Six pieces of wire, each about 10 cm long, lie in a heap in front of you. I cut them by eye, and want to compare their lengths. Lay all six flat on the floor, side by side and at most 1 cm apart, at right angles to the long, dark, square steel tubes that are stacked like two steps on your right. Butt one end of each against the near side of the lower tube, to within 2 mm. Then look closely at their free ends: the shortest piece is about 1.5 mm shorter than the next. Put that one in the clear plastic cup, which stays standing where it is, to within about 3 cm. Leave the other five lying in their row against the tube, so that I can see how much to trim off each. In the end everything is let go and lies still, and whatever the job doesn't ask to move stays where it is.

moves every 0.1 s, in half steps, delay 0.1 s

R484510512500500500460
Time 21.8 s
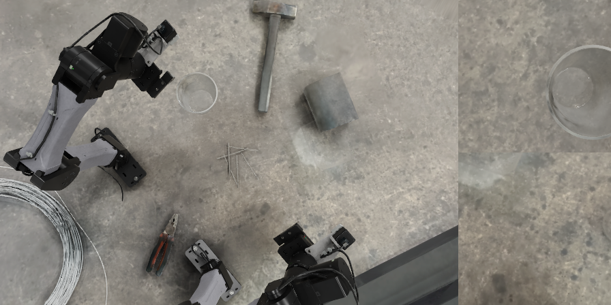C587 R550704210537587533564502424092 L463707314534589530565501424092

R469520524498498500460
R449530537498498500460
R444526540501500496463
R451518534503504493472
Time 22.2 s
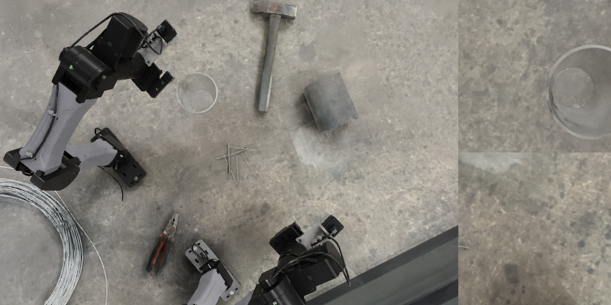C587 R544710215531590532568503427035 L463707314534589530565501424092

R454518533504508491490
R457520537504510491500
R452526542504510493500
R472512529504512493500
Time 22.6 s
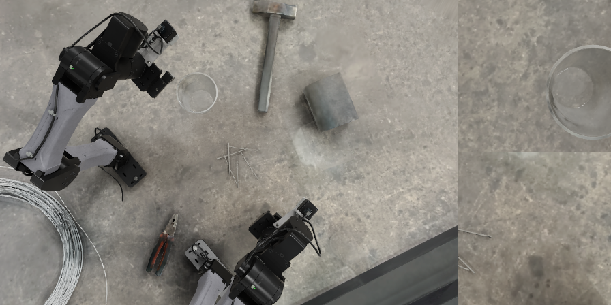C587 R533716222529590532571502430016 L463707314534589530565501424092

R472512529506512492500
R469516532506512492500
R450528541504508493500
R468516530504510493500
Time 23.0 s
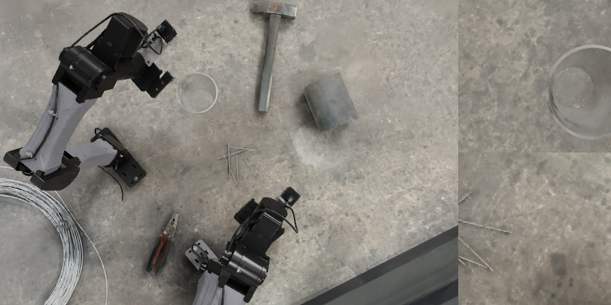C587 R525721228529591531572501430016 L463707314534589530565501424092

R472514531506512492500
R469518536506512492500
R453532544503508495500
R469526534503508495500
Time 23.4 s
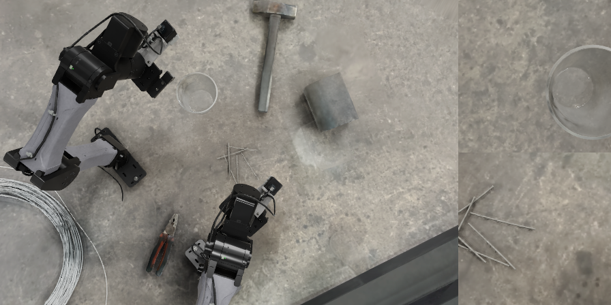C587 R517725233530590532572500431016 L463707314534589530565501424092

R473524535503510495500
R475522535503510495500
R468524536503508495500
R472524531501508496500
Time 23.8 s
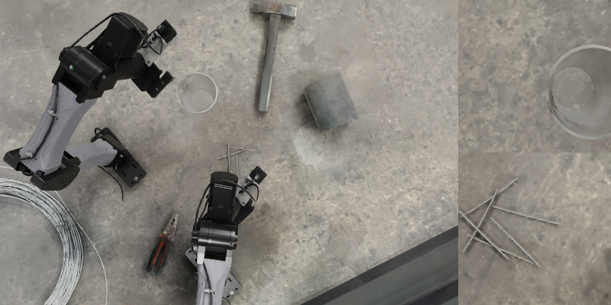C587 R509729239529590531573500432016 L463707314534589530565501424092

R483518525503510493500
R489514521503508493500
R492512516503508493500
R495510514501506494500
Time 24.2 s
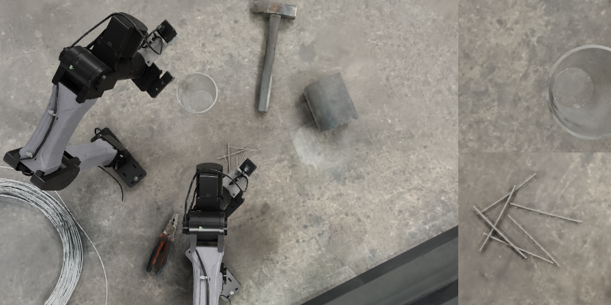C587 R505733243529590531572501431016 L463707314534589530565501424092

R495510512501506494500
R496510511501504494500
R495508512501504494500
R496510511501504494500
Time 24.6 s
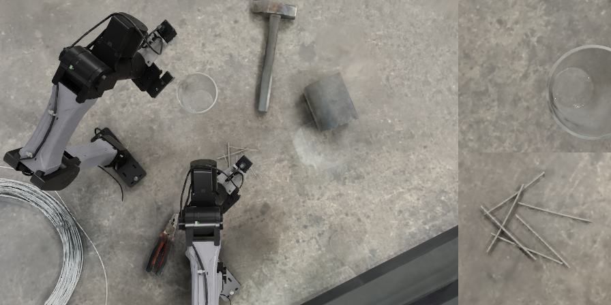C587 R503734244529590531572501431016 L463707314534589530565501424092

R500508508501504494500
R503504505501504494500
R506502501501504494500
R506502501499504494500
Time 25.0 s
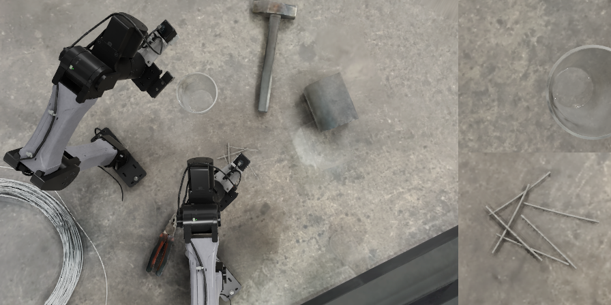C587 R501735246529590531572501430016 L463707314534589530565501424092

R506502501499504494500
R506502501499502494500
R506500499
R504500499
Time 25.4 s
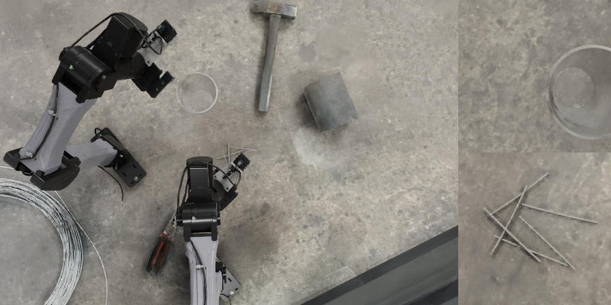C587 R502735246531590531571500430016 L463707314534589530565501424092

hold
hold
hold
hold
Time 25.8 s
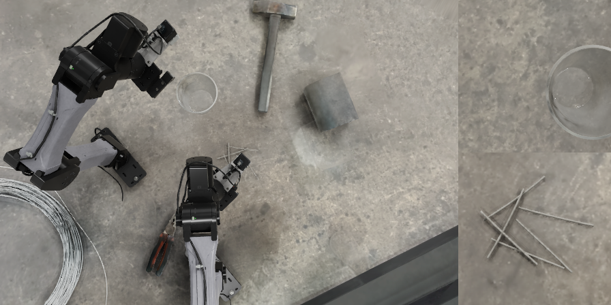C587 R502735246532590531571499430016 L463707314534589530565501424092

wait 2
R504512493502492500500
R509524487502482500500
R514530482505468497500
R515518486512456497500
R513512493515448501500
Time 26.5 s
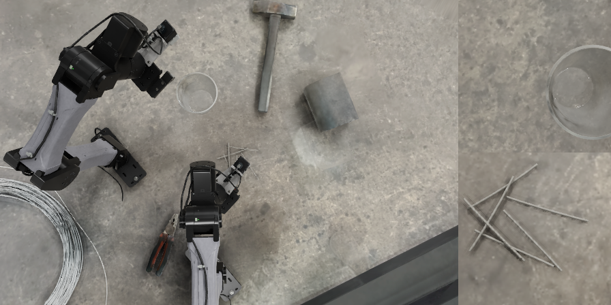C587 R504742242532590530576495435016 L463707314534589530565501424092

R510512498516442500500
R504516501515436501500
R502516501516434500500
R499514506518432500500
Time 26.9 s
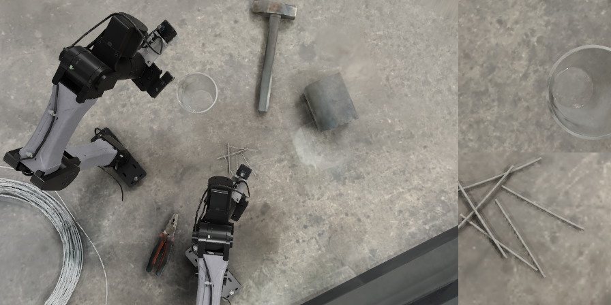C587 R508748237524589538588497452016 L463707314534589530565501424092

R499512506519432502500
R493500514519446502500
R491496514519448502500
R489496515521450501500
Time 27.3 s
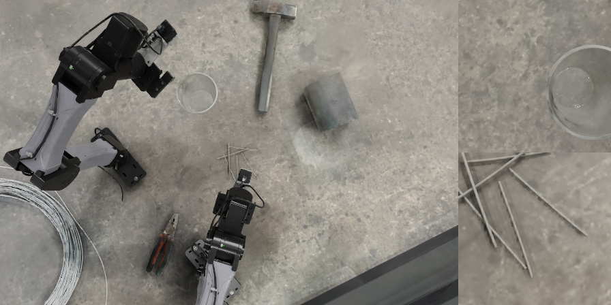C587 R510753235514589544596498472016 L463707314534589530565501424092

R496498507519452502500
R492492510519462502500
R489486513518466500500
R489488513518470500500
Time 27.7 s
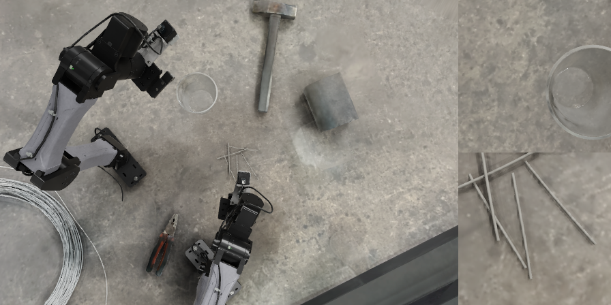C587 R511756234506588548599500487016 L463707314534589530565501424092

R494490510517474502500
R497492507517476502500
R496492509517476502500
R492490510515478503500
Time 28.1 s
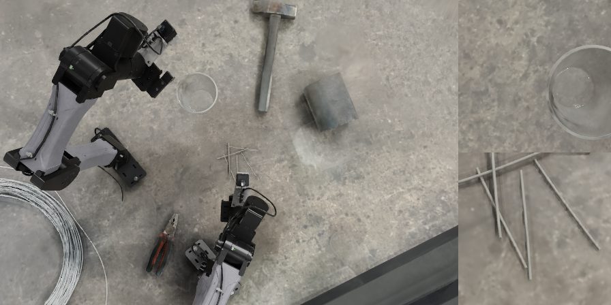C587 R512758233503587549600500495016 L463707314534589530565501424092

R491484513515482503500
R491482514513486503500
R491482514513488503500
R493482514513490503500
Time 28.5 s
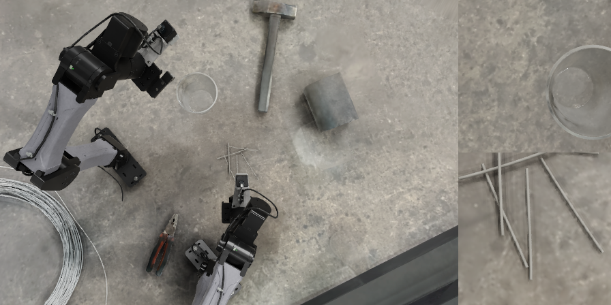C587 R512758233501586550600500499016 L463707314534589530565501424092

R493482514513490503500
R495484512511492502500
R494486510509494502500
R495490505506498501500
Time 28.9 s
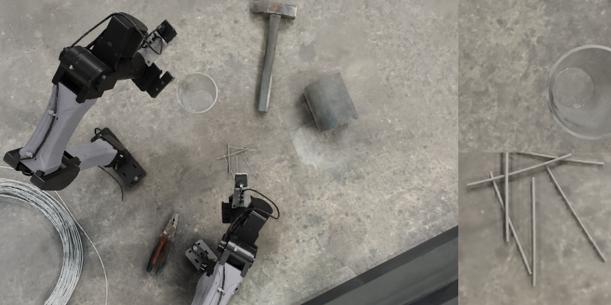C587 R511757234498585553600501503016 L463707314534589530565501424092

R499492504
R500496502
hold
hold
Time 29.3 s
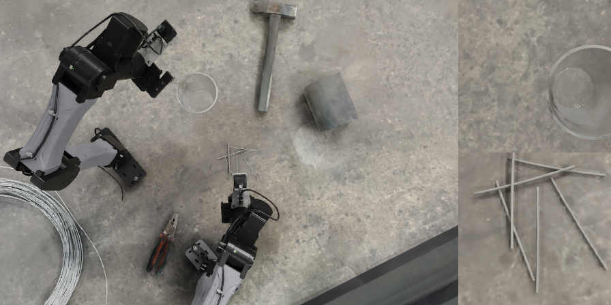C587 R511756235497583555600501504016 L463707314534589530565501424092

hold
R509516512
R516532525
R512552542
R506568552
R502566559
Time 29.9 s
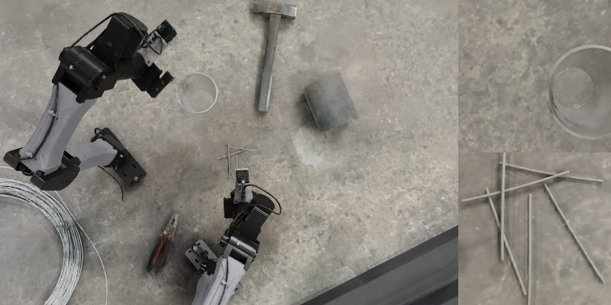C587 R512761238496583555600502504016 L463707314534589530565501424092

R504556559
R509544553503506495500
R511530537503508495500
R506528525501508496500
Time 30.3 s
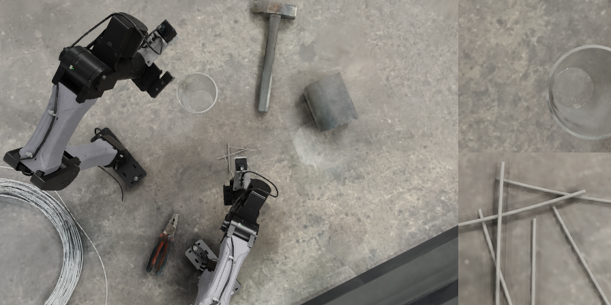C587 R511769246495583555600503506016 L463707314534589530565501424092

R500532518497506497500
R497536515495506497500
R498534509493506497500
R499532502495506497500
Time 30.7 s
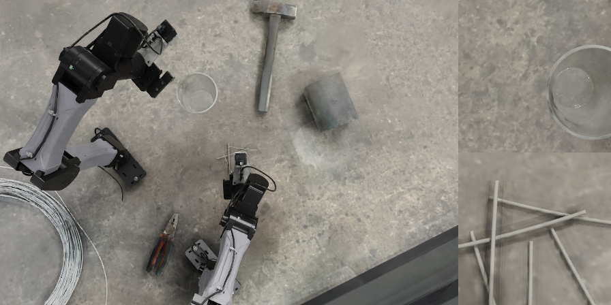C587 R511772250496582557600502505016 L463707314534589530565501424092

R499530502496506499500
R496534499494506499500
R496534499494504499500
R493532497493504497500
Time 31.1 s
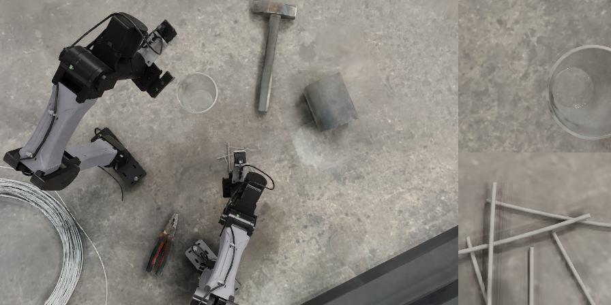C587 R511774251496582557600502504016 L463707314534589530565501424092

R495528495493504497500
R497522495493504497500
R501520494494506499500
R501520494494506499500
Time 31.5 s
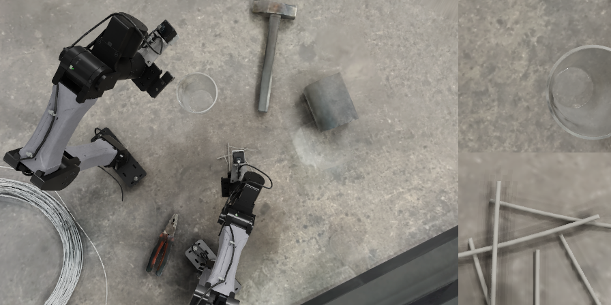C587 R510775251496582557600501505016 L463707314534589530565501424092

R500520492494506499500
R500522492491504498500
R498518492494504499500
R499510496
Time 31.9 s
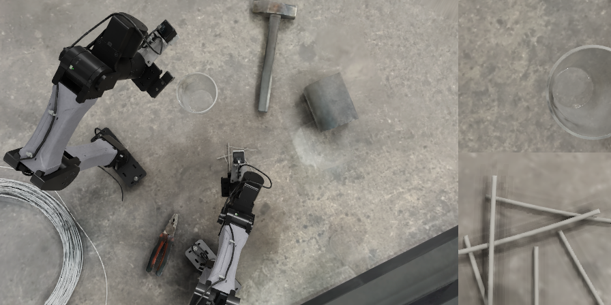C587 R510776251497582557600501504016 L463707314534589530565501424092

hold
hold
hold
hold
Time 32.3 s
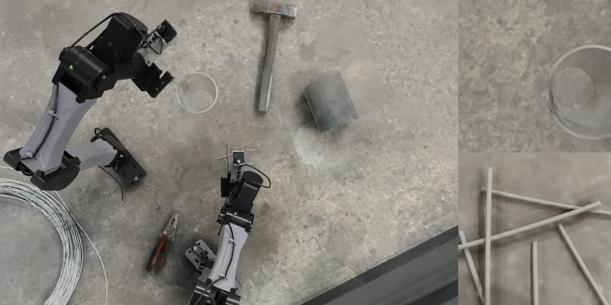C587 R510778250498583555600501502016 L463707314534589530565501424092

hold
R500504500
R500508500
R502512500
R502512500
R502510500
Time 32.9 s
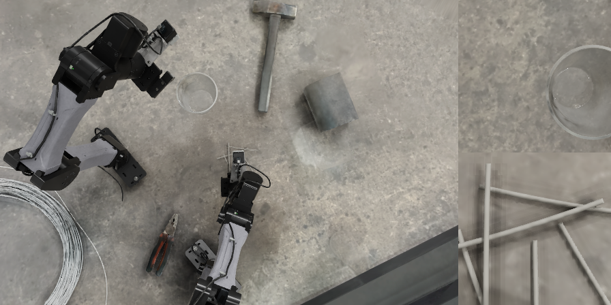C587 R510779250498584555600501502016 L463707314534589530565501424092

R502508501
R502508501
R502508501
R502506501
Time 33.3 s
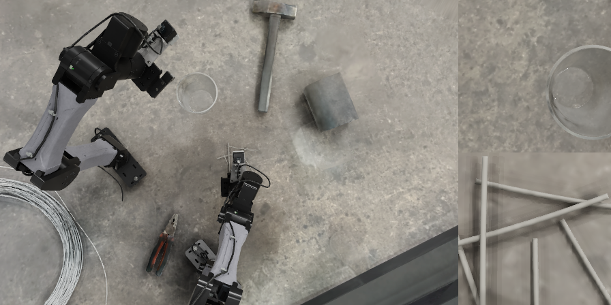C587 R510780250498584555600501502016 L463707314534589530565501424092

R502506501
R502504500
R501504498
R499504496
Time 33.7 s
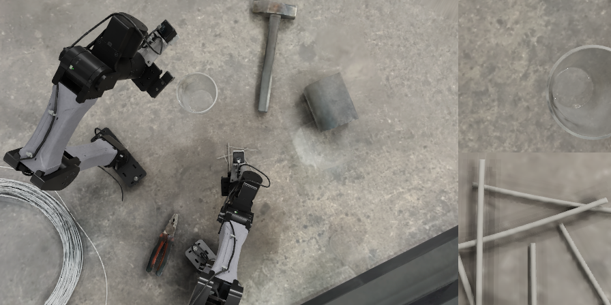C587 R510781251498583556600501502016 L463707314534589530565501424092

R499504496
R499504496
R499504496
R499504496
R499504496
R499504496
R497504497
R497504497
R497504497
R497504497
R497506497
R497510497
R497510495
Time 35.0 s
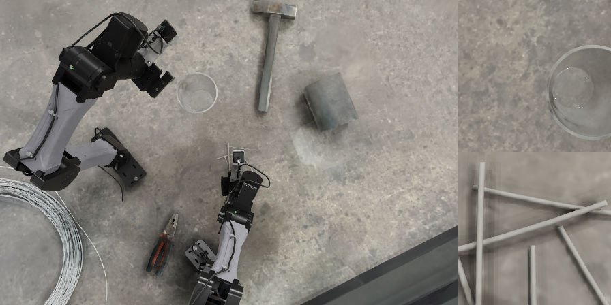C587 R510781251498583556600501502016 L463707314534589530565501424092

R498510492
R498510490
R498510490
R498510490
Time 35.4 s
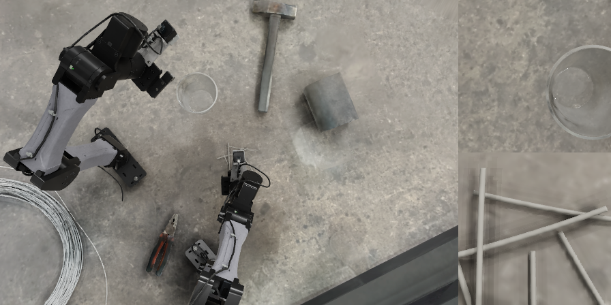C587 R510781252498582557600501502016 L463707314534589530565501424092

R498510490494500499500
R498510490494500499500
R498510490
R500510490
R500510490
R500510490
R500510490
R500510490
R500510490494500499484
R500510490494500499484
R502508489494502499500
R504508489494502499500
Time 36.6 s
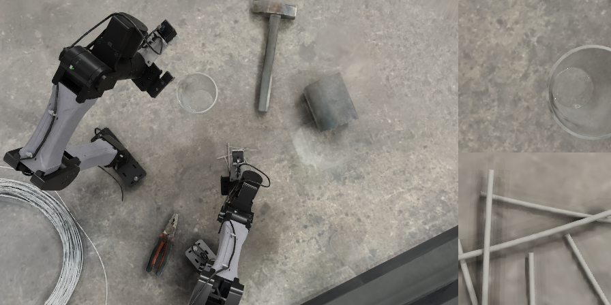C587 R510781252497582558600502504002 L463707314534589530565501424092

R502508489494502499500
R502508489494502499500
R502506489494502499498
R502502489494502499498
R502488489494502499498
R502474491
R502450491
R503428495
R507430504
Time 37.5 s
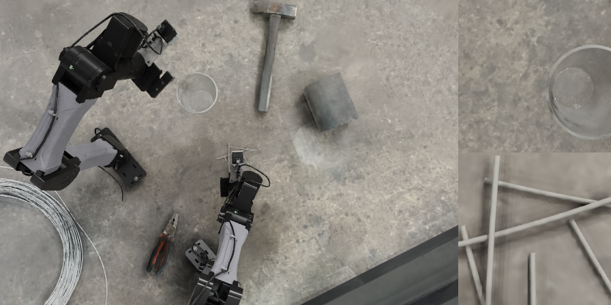C587 R509780249496585553600503503002 L463707314534589530565501424092

R510438516509502494498
R511450522513500493498
R512452526515500494498
R514448532517502494498
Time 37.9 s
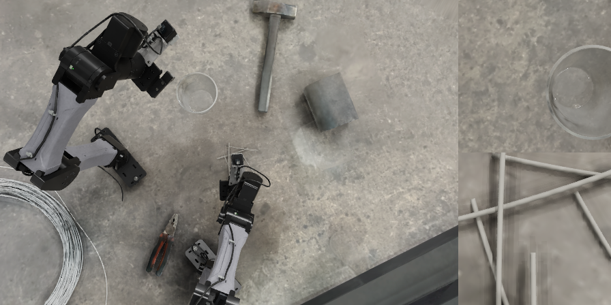C587 R508779247495587549600504503002 L463707314534589530565501424092

R514448534519500493498
R514452534517500494498
R510466524513500495498
R505484513508500498498
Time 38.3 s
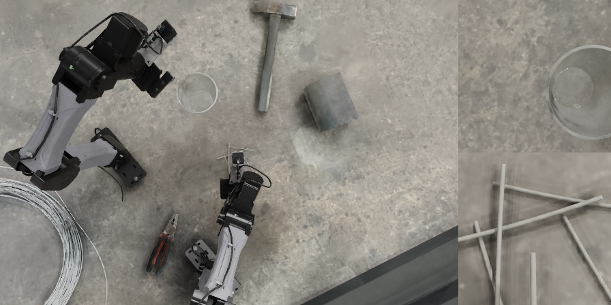C587 R509774249497585553600502503002 L463707314534589530565501424092

R501494506
R501498504
R501498504
R501498504
R501498504
R501498504
R501498504
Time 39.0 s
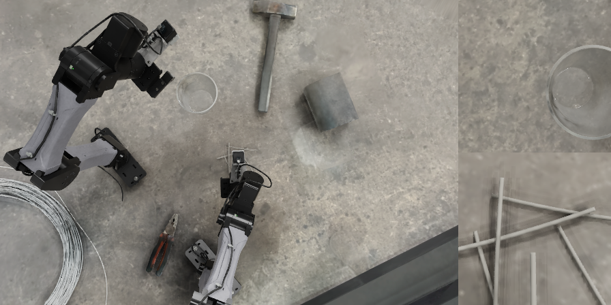C587 R510773250497584554600501503002 L463707314534589530565501424092

hold
hold
hold
hold
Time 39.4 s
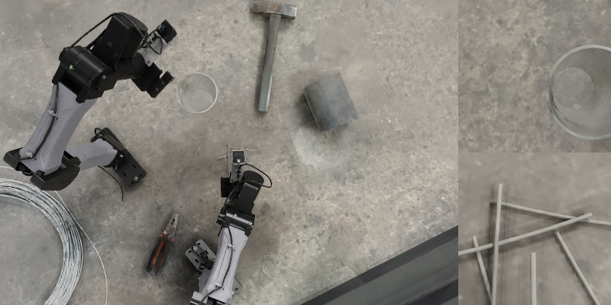C587 R510772251498583555600501503002 L463707314534589530565501424092

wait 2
R508494482498510500498
R517488467498520500498
R523486451498536500498
R526496436493548504498
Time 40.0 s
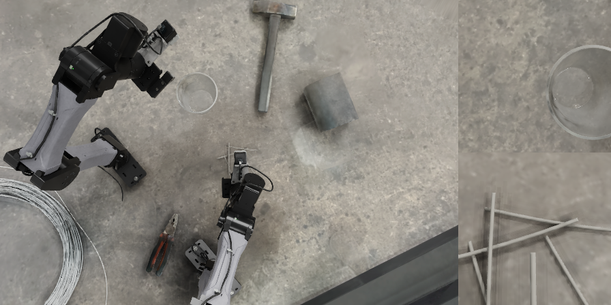C587 R511770251500581558600500501002 L463707314534589530565501424092

R528508428485556506498
R533512424483562508498
R535516422483564508498
R536518417483566508498
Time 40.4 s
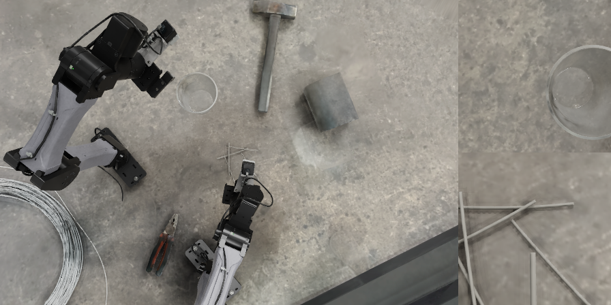C587 R515764244513579560598501478002 L463707314534589530565501424092

R536518417483568506498
R538518417485568506498
R537518415485568506498
R539520413485568506498
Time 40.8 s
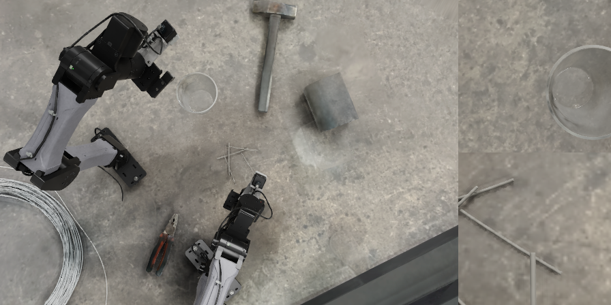C587 R519763238525579555590502456002 L463707314534589530565501424092

R537518413484568504498
R536520411484568504498
R536520411484568504498
R538520409484570504498
